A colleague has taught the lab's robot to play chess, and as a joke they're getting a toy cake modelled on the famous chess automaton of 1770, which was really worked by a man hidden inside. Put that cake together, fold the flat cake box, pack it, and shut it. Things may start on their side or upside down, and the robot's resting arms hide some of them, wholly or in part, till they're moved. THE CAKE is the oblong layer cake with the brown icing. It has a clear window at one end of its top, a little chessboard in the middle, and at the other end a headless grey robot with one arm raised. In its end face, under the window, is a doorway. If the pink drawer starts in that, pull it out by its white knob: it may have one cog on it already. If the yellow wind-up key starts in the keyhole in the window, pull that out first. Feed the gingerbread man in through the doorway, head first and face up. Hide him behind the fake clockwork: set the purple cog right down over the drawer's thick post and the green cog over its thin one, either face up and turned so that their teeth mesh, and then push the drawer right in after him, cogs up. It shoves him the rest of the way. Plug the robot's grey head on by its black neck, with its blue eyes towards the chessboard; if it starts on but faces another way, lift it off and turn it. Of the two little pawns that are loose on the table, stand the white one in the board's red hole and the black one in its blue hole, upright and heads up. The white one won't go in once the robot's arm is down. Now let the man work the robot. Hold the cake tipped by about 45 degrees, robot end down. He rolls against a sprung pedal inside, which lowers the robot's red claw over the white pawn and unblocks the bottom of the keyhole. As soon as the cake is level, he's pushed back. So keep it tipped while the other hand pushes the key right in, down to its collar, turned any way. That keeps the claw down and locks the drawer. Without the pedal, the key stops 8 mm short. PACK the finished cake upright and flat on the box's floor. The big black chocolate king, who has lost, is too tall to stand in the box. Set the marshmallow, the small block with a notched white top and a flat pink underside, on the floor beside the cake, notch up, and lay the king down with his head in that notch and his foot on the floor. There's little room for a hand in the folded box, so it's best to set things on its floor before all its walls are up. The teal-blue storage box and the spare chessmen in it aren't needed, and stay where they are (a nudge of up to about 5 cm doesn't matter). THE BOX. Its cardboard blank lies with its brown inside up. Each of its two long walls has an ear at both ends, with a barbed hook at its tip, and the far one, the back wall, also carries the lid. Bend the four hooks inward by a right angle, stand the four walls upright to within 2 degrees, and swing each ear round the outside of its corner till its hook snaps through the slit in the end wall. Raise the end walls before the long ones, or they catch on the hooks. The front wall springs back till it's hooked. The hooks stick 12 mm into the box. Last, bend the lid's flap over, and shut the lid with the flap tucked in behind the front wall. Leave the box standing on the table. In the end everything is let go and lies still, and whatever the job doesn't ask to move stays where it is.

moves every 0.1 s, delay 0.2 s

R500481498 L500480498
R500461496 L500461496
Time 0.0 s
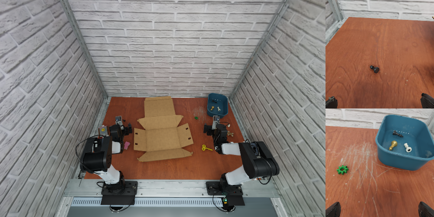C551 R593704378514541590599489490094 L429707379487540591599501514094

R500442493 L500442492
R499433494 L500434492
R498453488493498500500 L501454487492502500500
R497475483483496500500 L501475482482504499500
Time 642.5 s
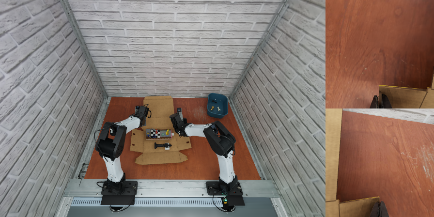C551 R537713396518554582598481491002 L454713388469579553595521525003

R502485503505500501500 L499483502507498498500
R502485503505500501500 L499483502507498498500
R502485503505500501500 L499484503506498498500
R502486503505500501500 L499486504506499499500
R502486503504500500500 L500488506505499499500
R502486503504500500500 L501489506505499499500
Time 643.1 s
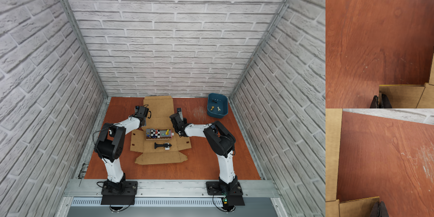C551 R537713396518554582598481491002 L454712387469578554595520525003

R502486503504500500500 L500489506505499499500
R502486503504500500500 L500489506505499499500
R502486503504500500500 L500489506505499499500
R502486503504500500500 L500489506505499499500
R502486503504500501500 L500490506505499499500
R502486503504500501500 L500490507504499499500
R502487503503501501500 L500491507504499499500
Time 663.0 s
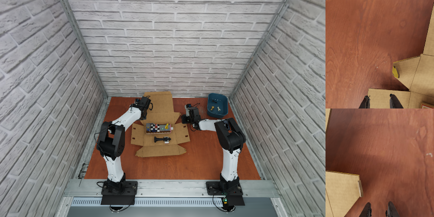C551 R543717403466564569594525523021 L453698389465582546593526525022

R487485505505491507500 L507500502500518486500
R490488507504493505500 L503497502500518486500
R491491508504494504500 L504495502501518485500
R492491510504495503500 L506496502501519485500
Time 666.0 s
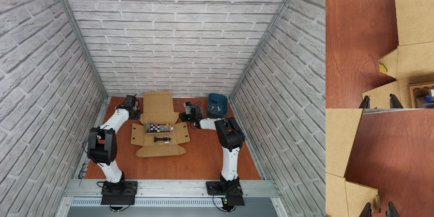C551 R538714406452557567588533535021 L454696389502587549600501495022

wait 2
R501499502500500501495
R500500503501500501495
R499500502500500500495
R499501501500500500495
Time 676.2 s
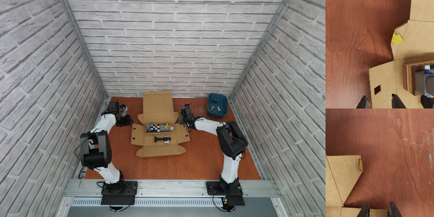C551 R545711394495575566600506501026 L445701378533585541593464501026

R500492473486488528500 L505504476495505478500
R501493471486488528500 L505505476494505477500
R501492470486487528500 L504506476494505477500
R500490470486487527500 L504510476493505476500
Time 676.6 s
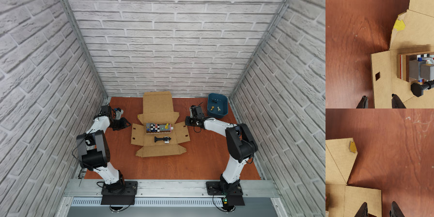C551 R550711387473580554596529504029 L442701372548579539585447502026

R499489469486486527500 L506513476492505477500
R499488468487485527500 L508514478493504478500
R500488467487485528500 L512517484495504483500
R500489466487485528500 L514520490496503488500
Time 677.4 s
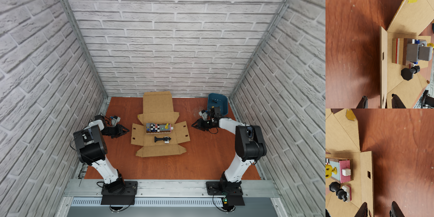C551 R559710376434569529573569503029 L441708363568566532568427506026

R483512492499495507500 L515510502499501495500
R480504497501495506500 L514508501498500495500
R479501498501496506500 L514507502498500495500
R479502496500497506500 L515508500497500495500
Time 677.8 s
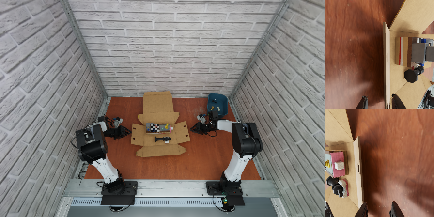C551 R556717372429567523569572502029 L444712364568566532568427504026

R483503495499497505500 L513506499497500495500
R486503495498498505500 L512506499497500495500
R486502496499498504500 L511506498497500495500
R484503495498498504500 L513506498497501495500
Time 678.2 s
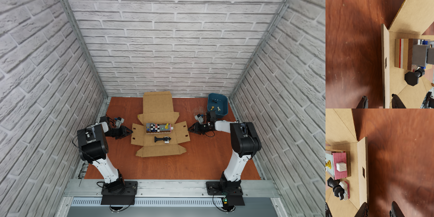C551 R553718373428566523568573504029 L446714365568565533568427504026

R483504494498498504500 L513506498497501495500
R486504494498498503500 L513506498497501495500
R490504495498498503500 L511505497497500495500
R492503496498498503500 L509505497497500495500
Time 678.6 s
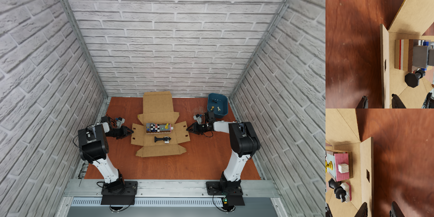C551 R550718373427565523567574505029 L447714365568565533568427503026

R494503496498498503500 L508504497497500495500
R494502495498498502500 L508502498497501495500
R494501495499498502500 L508502497497501495500
R494501495499498502500 L508502497497501495500
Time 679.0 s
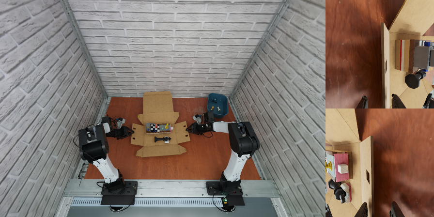C551 R549719373427564523567574504029 L448715365568565533568427504026

R493501495499498503500 L508502497497501495500
R494501495499498503500 L508502497497501495500
R493500495498498502500 L508502497497501495500
R493500495498497502500 L508502497497501495500
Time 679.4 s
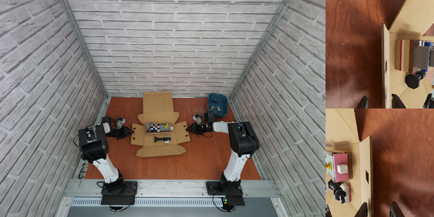C551 R549719373427564523567574504029 L447715365568565533568427504026

R493500495498497502500 L507503497497501496500
R494500495498497502500 L505503497497501497500
R494500495499497502500 L503502497
R494500495498497502500 L502501498
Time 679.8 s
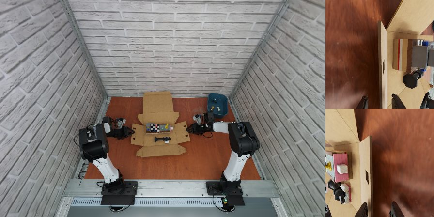C551 R549719373427564523567574504029 L449715365570564532566425504026

R494500495499497502500
R494500495499497503500
R494500495499497502500
R494500495499497502500
R494500495499497502500
R494500495499497502500
R494500495499497503500
R494500496499498502500
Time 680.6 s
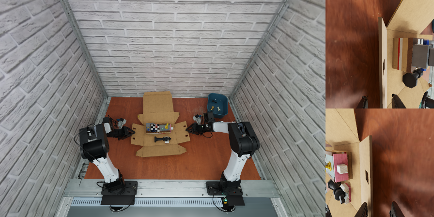C551 R549719373427564523567574504029 L449716364571563531565424505026

R495500496499498502500
R495500496499498502500
R496500497499498502500
R496500497499498502500
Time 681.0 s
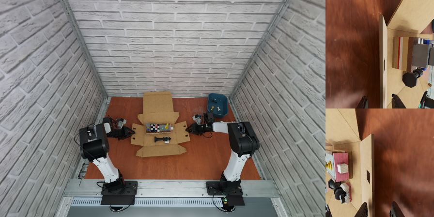C551 R548719372427564523567574504029 L450716364571563531565424505026

R493492497499498502495 L502494501500500502495
R490484496499498502495 L505488502500500503495
R486477496499498499490 L508484502500499508490
R483470499500499496490 L507480503501499514490
R483466502503500489490 L506479505502498521491
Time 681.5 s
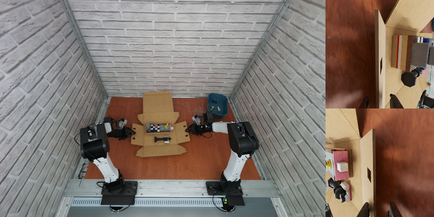C551 R547719371427565521567574504024 L452715364572563529565424506020

R485468503504501483491 L507479505501498524493
R482469503504501480493 L509480505501497525495
R480470502504500478495 L509481505501497525495
R480474502504501477495 L509483504501497525500
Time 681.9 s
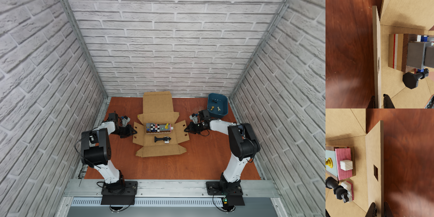C551 R543714370439577520579562505008 L456711364556578527580440506004

R483479501504501475495 L510484504501497526500
R488486501504502473500 L511485504501498526500
R487487502504502473500 L511485504501498526500
R486489503504502475500 L509486504502497524505
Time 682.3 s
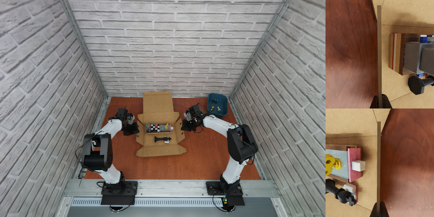C551 R536708370457588521590543507002 L460709364537589525591460507003

R487490503504501478505 L507487504502498521500
R489491504504502482500 L506489505503499518500
R493492504503502489500 L502490506503499513500
R494493504503502491500 L502490506503500511500
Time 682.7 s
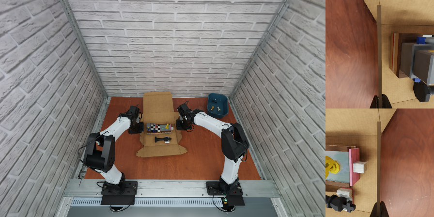C551 R532707369481596522598518508002 L464707364516596523598482508003

R493493504503501491500 L502489507503500511500
R491493504504501489500 L503489507504500513500
R490493504504501488500 L504490507504500513500
R491494504504501490500 L503490507504500512500
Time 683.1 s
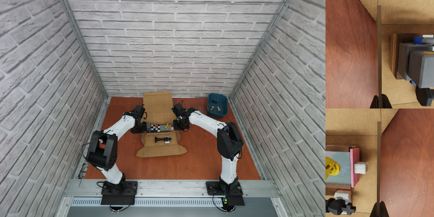C551 R529706369493597522600506508002 L466707364504597522599494508003

R494494504503501494500 L501489507504500508500
R496494504503501497500 L499490507505501506500
R496494505503501499500 L498490507505501504500
R497494505503501499500 L499490507505501503500
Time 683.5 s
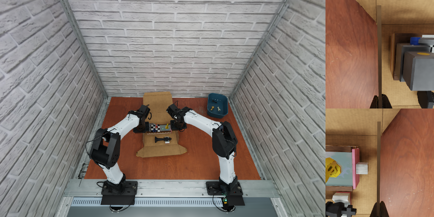C551 R528706369500597523600498508002 L468707364497598521600501508003

R497494505503501499500 L499490507505501503500
R497494505503501499500 L498490507505501503500
R497494505503501499500 L499490507505501503500
R497494505503501499500 L499490507505501503500
R497494505503501499500 L499490507505501503500
R497494505503501500500 L499490507505501503500
R497494504503501500500 L499490507505501503500
R498494505503501501500 L498490507505501503500
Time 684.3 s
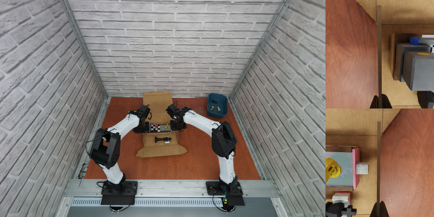C551 R528706369502597523600496508002 L468707364497598521600501508003

R498494505503501501500 L498490507505501503500
R498494505503501501500 L499491507505501502500
R499494505503501501500 L499491507505501502500
R499494506503501501500 L499491508505501501500
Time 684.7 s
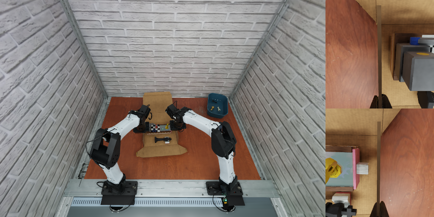C551 R527706369502597523600496508002 L468707363496598521600502508003

R499494506503501501500 L499491508505501501500
R499494506503501501500 L499491508505501501500
R499494506503501501500 L499491508505501501500
R499494506503501501500 L499491508505501501500
R499494506503501501500 L499492508505501501500
R499495505 L499492507504501501500
R499496504 L499493506504501501500
R499497503 L499494505503501501500
